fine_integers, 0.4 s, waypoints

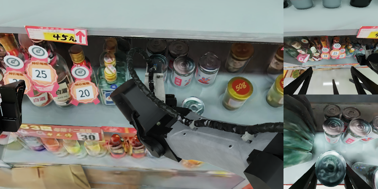R 306 -10 58, 73 -1 -68, 0 -100 1, 52. L 189 247 306, 84 -2 -54, -3 -100 -1, 93. Camera -34 0 718, 47 2 -88, 5 -100 0
30603,-1025,5840,28707,116,12477,5151,18862,24685,30590,27481,-392,15064,9320

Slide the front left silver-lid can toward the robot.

28762,-1640,6690,28630,-133,13196,1077,18862,24681,30595,27479,-395,15066,9320
